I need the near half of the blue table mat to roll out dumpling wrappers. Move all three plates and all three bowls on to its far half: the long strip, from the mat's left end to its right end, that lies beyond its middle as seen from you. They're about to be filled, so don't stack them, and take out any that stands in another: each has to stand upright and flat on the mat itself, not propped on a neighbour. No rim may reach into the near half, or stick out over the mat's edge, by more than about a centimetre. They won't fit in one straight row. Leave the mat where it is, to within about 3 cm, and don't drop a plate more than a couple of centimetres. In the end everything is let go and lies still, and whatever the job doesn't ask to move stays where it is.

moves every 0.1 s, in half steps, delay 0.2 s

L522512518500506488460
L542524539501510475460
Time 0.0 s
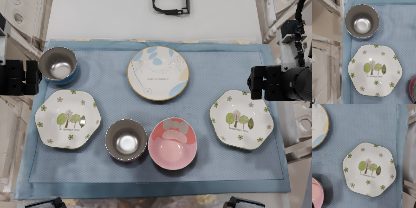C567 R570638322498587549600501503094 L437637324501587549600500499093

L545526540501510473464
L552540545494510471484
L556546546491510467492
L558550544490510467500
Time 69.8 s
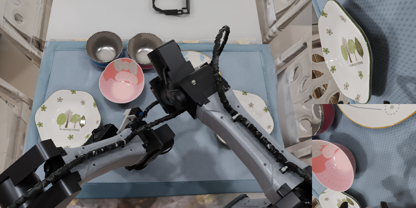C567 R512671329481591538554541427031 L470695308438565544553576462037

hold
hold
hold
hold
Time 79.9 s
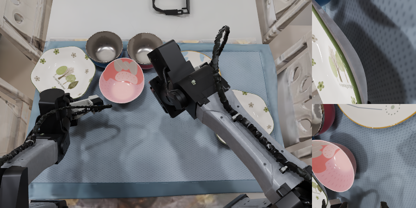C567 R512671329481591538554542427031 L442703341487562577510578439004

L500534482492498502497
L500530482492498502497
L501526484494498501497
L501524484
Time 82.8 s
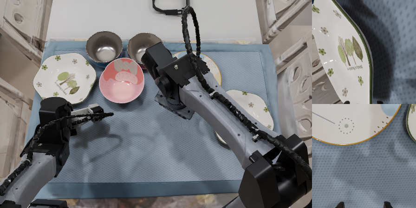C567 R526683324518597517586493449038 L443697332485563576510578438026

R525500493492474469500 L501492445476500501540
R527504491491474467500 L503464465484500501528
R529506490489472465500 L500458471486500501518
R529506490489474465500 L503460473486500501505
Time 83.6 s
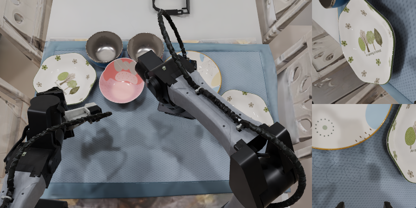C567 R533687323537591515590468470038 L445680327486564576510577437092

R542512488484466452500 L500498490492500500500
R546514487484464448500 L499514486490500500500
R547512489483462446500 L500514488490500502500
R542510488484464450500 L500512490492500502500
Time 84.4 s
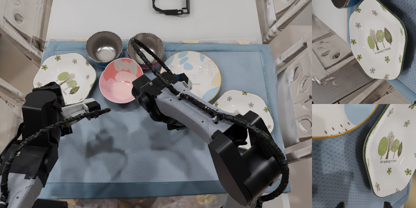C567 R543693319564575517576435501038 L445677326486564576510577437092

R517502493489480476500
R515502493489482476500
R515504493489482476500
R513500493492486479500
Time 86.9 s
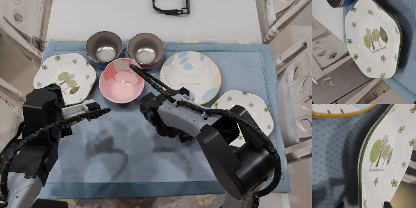C567 R553702317573565521562424517038 L445677326486565575510576436092

R516518517507500503500
R513516516505500503500
R513514516
R509510517505500505500
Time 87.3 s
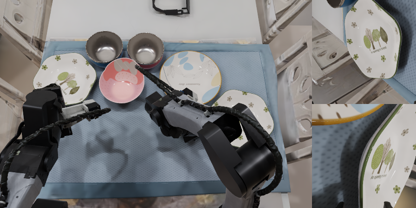C567 R556705318574564521562423518038 L445677326486565575510576436092

R511510514505502503500
R511510512503502504500
R508506511
R504506509
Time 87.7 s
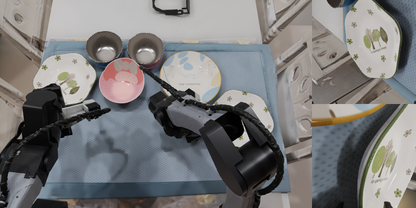C567 R558706318574565521562424519038 L445677326486565575510576436092

R500504510507502503500
R500504510507502503500
R500504510507502503500
R500502510507502505500
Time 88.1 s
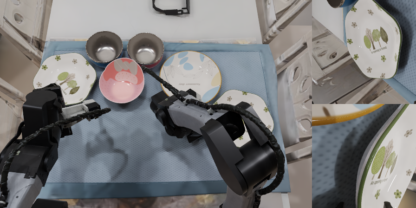C567 R558706318574564520561424519038 L445677326486565575510576436092

R500502510505502503500
R501502506
R499500504
hold
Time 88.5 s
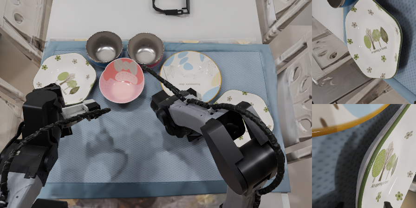C567 R558707319573565521562424517038 L445677326486565575510576436092

hold
hold
R496502501500500500483
R494506499500500500483
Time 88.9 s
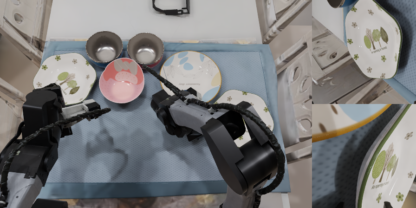C567 R558707319573565521563424517038 L445677326486565575510576436092

R494506499500500500471
R494504501502500502479
R496500501502500502494
R496500501
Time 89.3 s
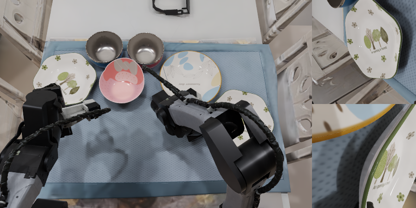C567 R558708319573565521562424517005 L445677326486565575510576436092

R496500501
R496500501
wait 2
R494480509500490500497
R492460520497480496497
R492444534502468500497
R495430546509460504497
R508430553511456502497
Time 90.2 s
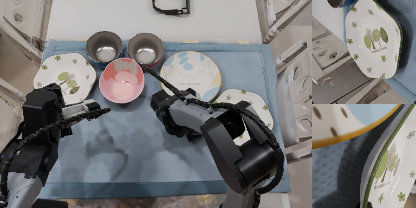C567 R557706321571566523562425522005 L445677326486565575510576436092

R519440555507454496497
R528456562505454493497
R528464568507452493497
R521464575509450494497
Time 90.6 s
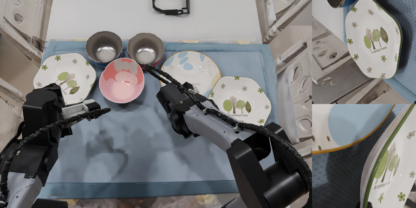C567 R559700326562569538560427534005 L445677326486565575510576436092

R515460585516448497497
R514456591518446497497
R517452595520444496497
R522450593522446496497
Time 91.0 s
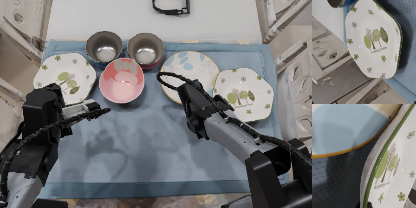C567 R565701332553570548550429550005 L445677326486565575510576436092

R524450593522448498497
R527448595524452499497
R525444595527454501497
R511442586529464500497
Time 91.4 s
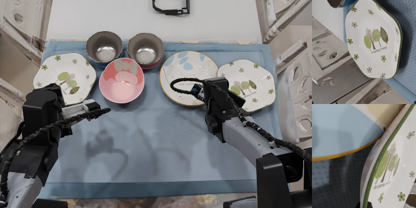C567 R573703338542572554538431562005 L445677326486565575510576436092

R506446580529468500497
R505450576529472500497
R509448576529476500497
R513442575531480500497
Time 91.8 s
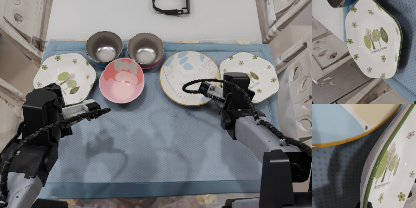C567 R576703343534573559530432567005 L445677326486565575510576436092

R506438572531484502497
R502438571531486502497
R504438571531488502497
R508438570531488502497
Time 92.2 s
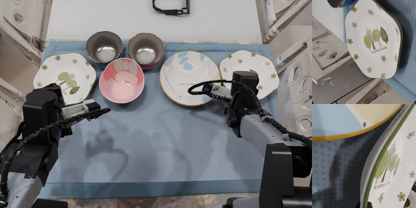C567 R579704346530573561527432568005 L445677326486565575510576436092

R510438569531490502497
R507438566531490500497
R502438563529492500497
R499438559529492500497
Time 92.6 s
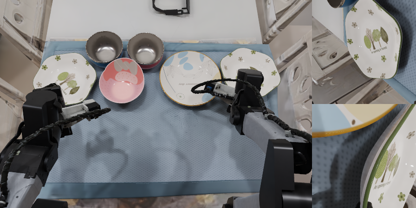C567 R581704348529573562526432569005 L445677326486565575510576436092

R499438557529494500497
R501438555529494500497
R501438555529494500497
R500440551529496500497
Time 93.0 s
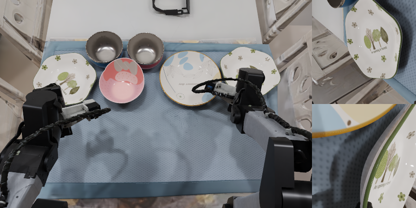C567 R580703349527573563525432569005 L445677326486565575510576436092

R501448545527498501497
R500458533522498500497
R502470522516500499497
R503476514512500500497
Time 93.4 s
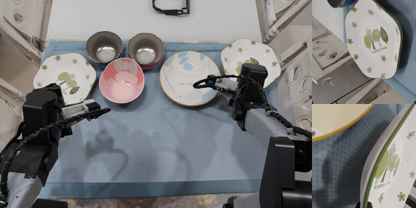C567 R580699353526568568524427564005 L445677326486565575510576436092

R502482510508500498497
R501488504
R500490502
R500494500
